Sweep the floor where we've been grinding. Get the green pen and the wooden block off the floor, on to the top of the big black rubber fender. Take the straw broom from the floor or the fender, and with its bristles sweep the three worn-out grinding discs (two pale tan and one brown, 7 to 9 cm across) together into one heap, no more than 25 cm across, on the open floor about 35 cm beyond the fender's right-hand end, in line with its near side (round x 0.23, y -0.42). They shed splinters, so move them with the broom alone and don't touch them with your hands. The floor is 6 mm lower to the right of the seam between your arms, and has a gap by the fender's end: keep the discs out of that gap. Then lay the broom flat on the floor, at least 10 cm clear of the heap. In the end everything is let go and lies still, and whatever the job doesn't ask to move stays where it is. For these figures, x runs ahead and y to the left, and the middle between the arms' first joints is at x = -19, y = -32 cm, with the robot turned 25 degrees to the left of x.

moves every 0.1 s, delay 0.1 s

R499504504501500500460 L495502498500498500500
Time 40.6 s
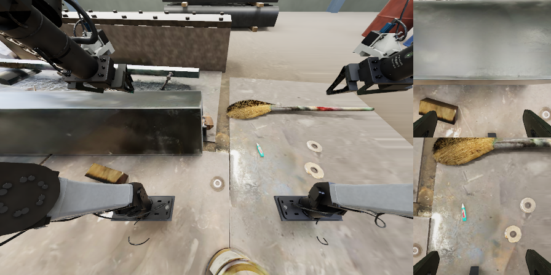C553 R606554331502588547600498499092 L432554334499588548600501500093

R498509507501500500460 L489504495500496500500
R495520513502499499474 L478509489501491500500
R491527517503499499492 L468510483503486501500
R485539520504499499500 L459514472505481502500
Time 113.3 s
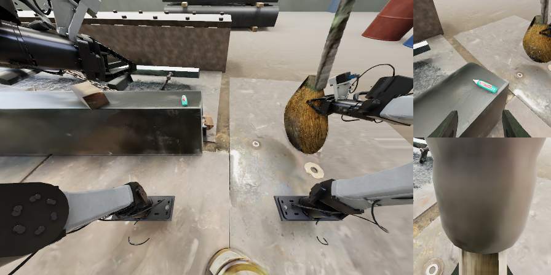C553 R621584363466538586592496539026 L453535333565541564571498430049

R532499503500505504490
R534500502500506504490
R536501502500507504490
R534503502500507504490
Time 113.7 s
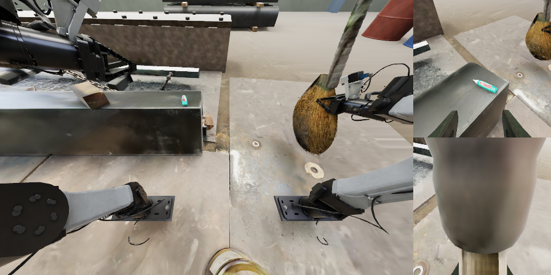C553 R634583364474538589595495530026 L453535333565541564571498430049

R536503502499508504490
R538503502499508505490
R537503502499508505490
R539504501499509505490
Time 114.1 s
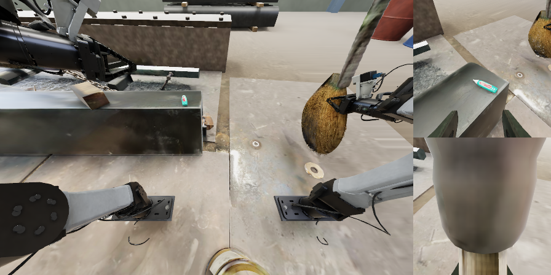C553 R647583365484537591598494520026 L453535333565541564571498430049

R539505501500509505490
R536505501500509505490
R538506501500509505490
R540507501499510505490
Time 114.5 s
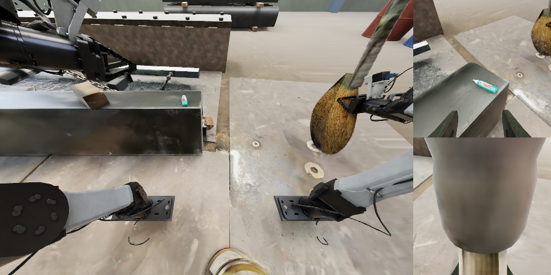C553 R659584366493537593599494509026 L453535333565541564571498430049

R538507501499509505490
R540508500499510505490
R539509500500509504490
R537509500500509504490
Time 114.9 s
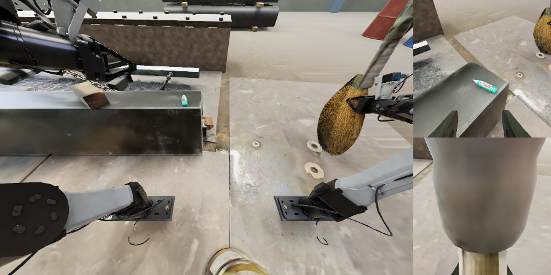C553 R673585367503537593600495499026 L453535333565541564571498430049

R525508499500506505490
R520507500500505505490
R518505501501504504490
R519505501501504504490
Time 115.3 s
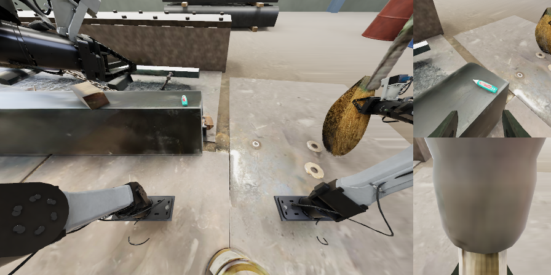C553 R680587367509537592600495492026 L453535333565541564571498430049

R518506499500504504490
R515506498500504504490
R512506499500503504490
R511506500500503504490
